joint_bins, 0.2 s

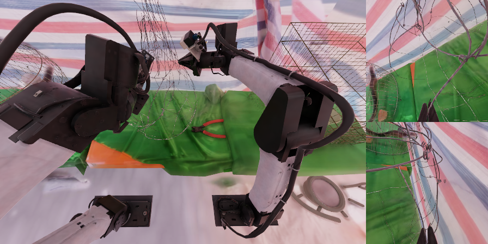R joints 11 124 110 -14 -53 -44, 538 12 249, 37 89 -28, 90 -27 34, 1. L joints -26 69 69 -41 -34 19, 340 172 284, 81 24 -54, -17 -78 -60, 0. Camera 64 10 549, 51 -1 -86, -1 -100 1

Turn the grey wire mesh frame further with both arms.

128 126 125 130 128 130 0 129 128 128 128 130 129 0
